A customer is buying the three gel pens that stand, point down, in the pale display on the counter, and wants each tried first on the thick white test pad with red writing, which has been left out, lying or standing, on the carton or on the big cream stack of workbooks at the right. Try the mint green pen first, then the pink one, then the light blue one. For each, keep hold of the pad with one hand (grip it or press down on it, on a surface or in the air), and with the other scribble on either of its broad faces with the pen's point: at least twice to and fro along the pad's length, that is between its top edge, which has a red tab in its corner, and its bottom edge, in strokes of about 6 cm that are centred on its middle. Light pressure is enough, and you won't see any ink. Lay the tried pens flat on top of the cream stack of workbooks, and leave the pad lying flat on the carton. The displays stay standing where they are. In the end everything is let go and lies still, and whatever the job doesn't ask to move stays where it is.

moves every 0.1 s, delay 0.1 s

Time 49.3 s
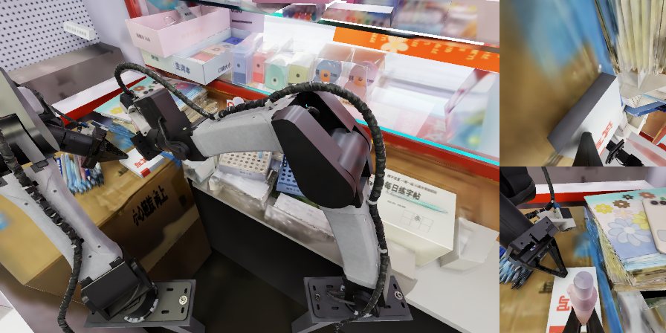C548 R428592358428543554560499580007 L410612364564571529562430536000

R491491492502494502493 L494517494494502504500
R492493492502494502493 L494517494494502504500
R492493492502494502493 L493517494494501504500
R492493492502495502493 L493517494494501504500
R493493493501495502493 L494517494494501504500
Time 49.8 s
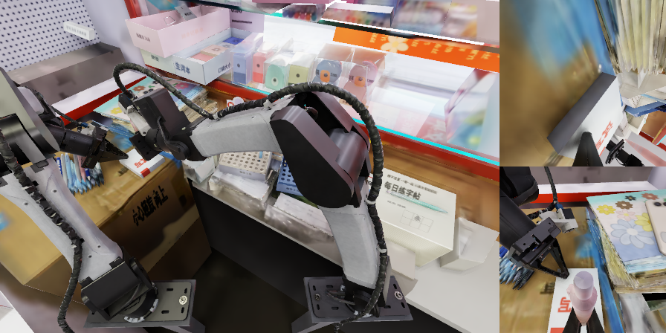C548 R428592358427543553558499581007 L410612364564571529562430536000

R494493495501497502493 L494517494494502504500
R496494498 L494517494494501504500
R498495500 L493517494494501504500
R500498501 L493517494494501504500
L494517494494501504500
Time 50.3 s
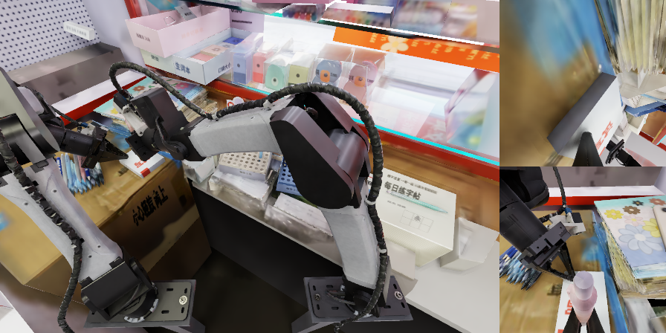C548 R426590356424541551555499583007 L410612364564571529562430536000

L494517494494502504500
L494517494494501504500
R500509501499500498493 L493517494494501504500
R498518501498500497493 L493517494494501504500
R499525501497500495493 L494517494494501504500
R500530500497500494493 L494517494494502504500
R504536497495500492493 L494517494494502504500
R508539495494500490493 L494517494494501504500
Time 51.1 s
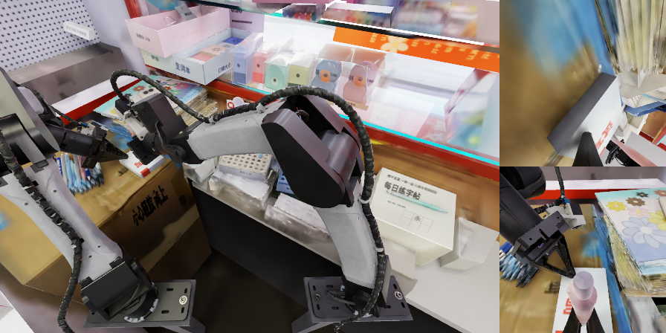C548 R425595356425544550555499583007 L410612364564571529562430536000

R499532502496500493493 L493517494494501504500
R489527509497500495493 L493517494494501504500
R477528516498500497493 L493517494494501504500
R472530520499501498493 L494517494494502504500
R476531518499501497493 L494517494494502504500
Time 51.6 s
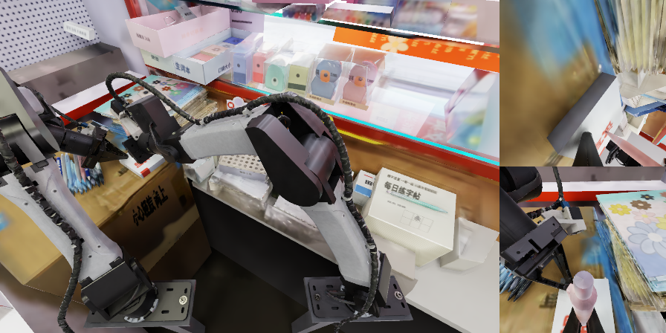C548 R419597360424541550555499584007 L410612364564571529562430536000

R480532516498501497493 L494517494494501504500
R502536500495500491493 L493517494494501504500
R522539487492500487493 L494517494494501504500
R539538476490500484493 L494517494494501504500
R550537469488500482493 L494517494494502504500
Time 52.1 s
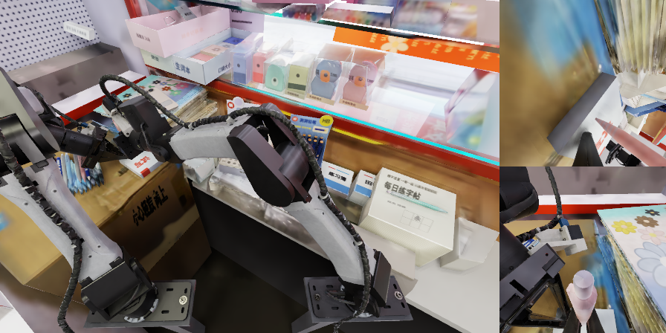C548 R413597364422535552555499584007 L410612364564571529562430536000

R549536469488500481493 L493517494494501504500
R545536472489500482493 L493517494494501504500
R521532488492500488493 L493517494494501504500
R501528501495501492493 L494517494494502504500
R484528512497501495493 L494517494494502504500
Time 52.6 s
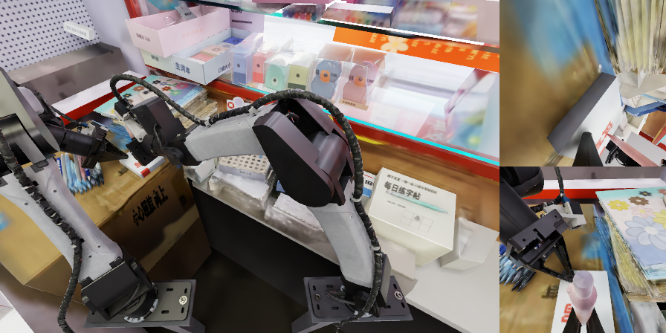C548 R423597358425543550555499584007 L410612364564571529562430536000

R474530519498501497493 L494517494494502504500
R475531518498501497493 L493517494494501504500
R480532516498501497493 L493517494494501504500
R503536500495501491493 L494517494494501504500
R523539487492500486493 L494517494494502504500
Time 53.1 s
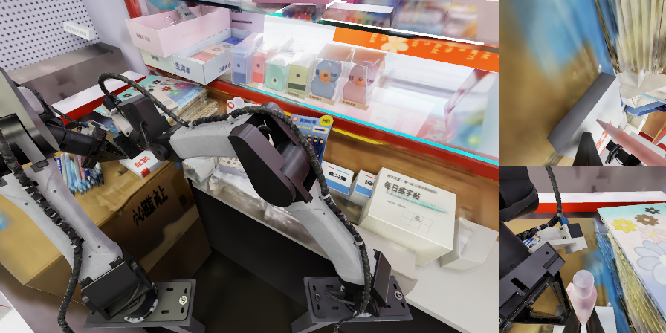C548 R411597365422536552555499584007 L410612364564571529562430536000

R539538476490500484493 L494517494494502504500
R549537469488500482493 L493517494494501504500
R549536469488500482493 L493517494494501504500
R545536472489500483493 L493517494494501504500
R521532487492500488493 L494517494494502504500
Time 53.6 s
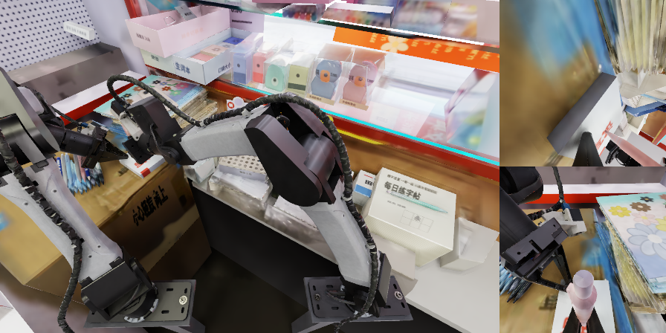C548 R421597359424541550555499584007 L410612364564571529562430536000

R500528502495501492493 L494517494494502504500
R484528512497501495493 L494517494494501504500
R474530519498501497493 L493517494494501504500
R476531518498501497493 L494517494494501504500
R480532515498501497493 L494517494494501504500
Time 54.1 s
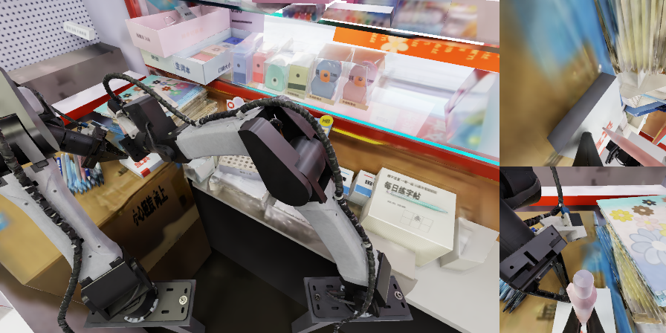C548 R416597362423539551555499584007 L410612364564571529562430536000

R491514508499501498493 L494517494494502504500
R498497503500501501493 L493517494494501504500
R511484495 L493517494494501504500
R519470490501501501493 L494517494494501504500
R539462477500501500493 L494517494494502504500
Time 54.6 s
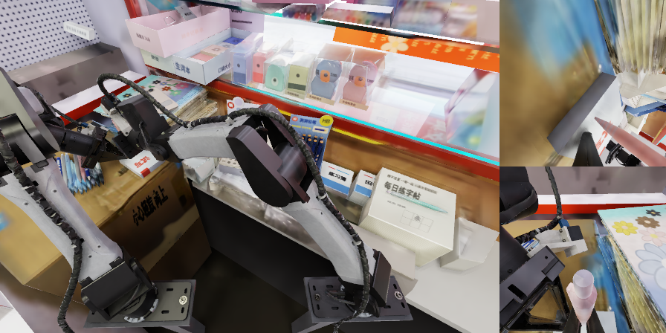C548 R411597365422536552555499584007 L410612364564571529562430536000

R555454468499501499493 L494517494494502504500
R566454461499501499493 L493517494494501504500
R569460459499501499493 L493517494494501504500
R562478463 L494517494494501504500
R553492468498501497493 L494517494494502504500
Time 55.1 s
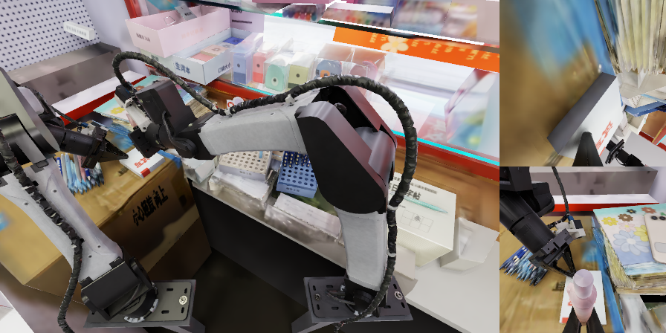C548 R433583351423538551555499584007 L410612364564571529562430536000

R533501481498501497493 L494517494494502504500
R518504490 L493517494494501504500
R509504496 L493517494494501504500
R508505496 L493517494494501504500
R508505496 L494517494494502504500
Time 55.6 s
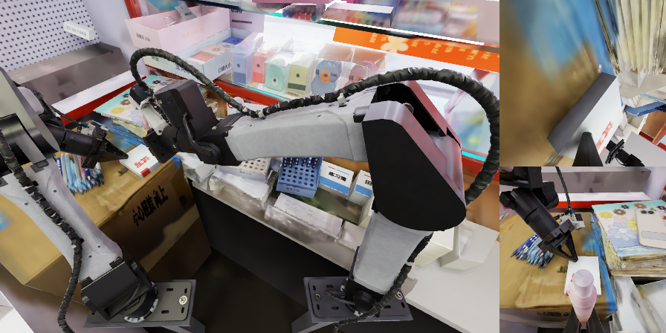C548 R442581346423539551555499584007 L410612364564571529562430536000

R508505496 L494517494494502504500
R507503497 L494517494494501504500
R505499498 L493517494494501504500
R503497499 L494517494494501504500
R502498499 L494517494494501504500
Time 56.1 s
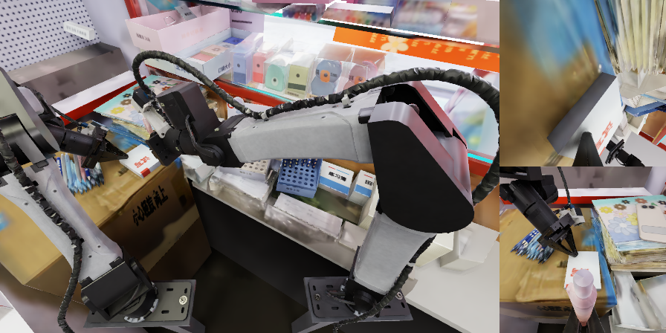C548 R443582345424541550555499584007 L410612364564571529562430536000

L494517494494501504500
R500503500 L493517494494501504500
R500502500 L493517494494501504500
L494517494494501504500
L494517494494502504500
R507495501502500499493 L494517494494501504500
R516490502504500497493 L493517494494501504500
R535475503510500494493 L493517494494501504500
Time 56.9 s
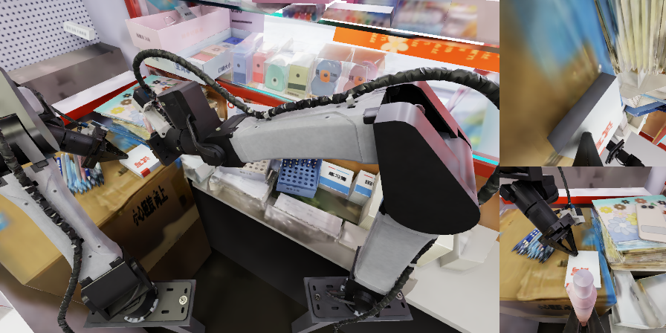C548 R444582344424542550555498584007 L410612364564571529562430536000

R551461504515500491493 L494517494494501504500
R565453508520501487493 L494517494494502504500
R571454510523501484493 L494517494494502504500
R574466509523502480493 L493517494494501504500
R576479508523503476493 L493517494494501504500
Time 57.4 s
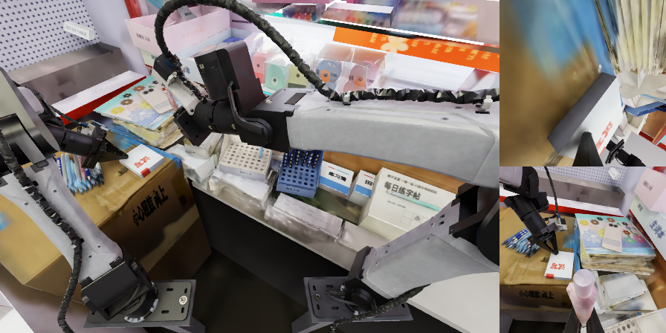C548 R465563345428535559555477580007 L410612364564571529562430536000

R579489509521506473493 L494517494494501504500
R581493510519508471493 L494517494494502504500
R582498511516510471493 L494517494494502504500
R583503511513512471493 L493517494494501504500
R584512509508514471493 L493517494494501504500
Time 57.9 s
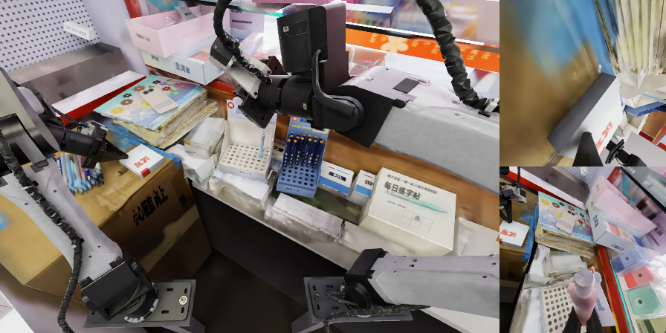C548 R497553348445533576552443563007 L410612364564571529562430536000

R584516507505516472493 L494517494494501504500
R583521504500518474493 L494517494494502504500
R583523501497519476493 L494517494494501504500
R582527497494520479493 L493517494494501504500
R582530494492521481493 L493517494494501504500
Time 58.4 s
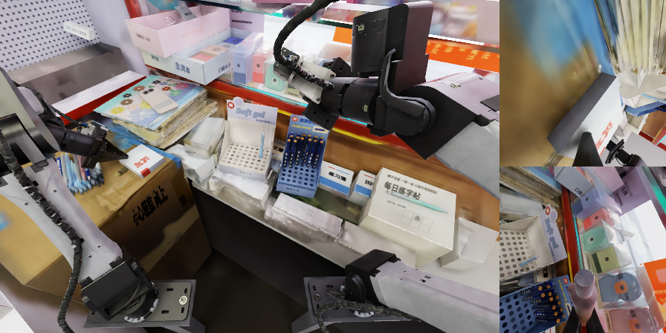C548 R531556351477539589547425546007 L410612364564571529562430536000

R579533489489522483493 L494517494494501504500
R577534485487522485493 L494517494494502504500
R575537481486521486493 L494517494494502504500
R574539477484521486493 L493517494494501504500
R570542473482519486493 L493517494494501504500
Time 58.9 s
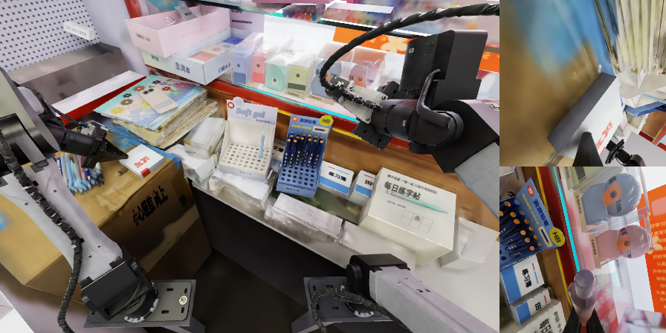C548 R564567346515550585548421538007 L410612364564571529562430536000

R566542471481517485493 L494517494494501504500
R563546467478514484493 L494517494494502504500
R560548464475512484493 L494517494494502504500
R555550462471508485493 L493517494494501504500
R552551460468505486493 L493517494494501504500
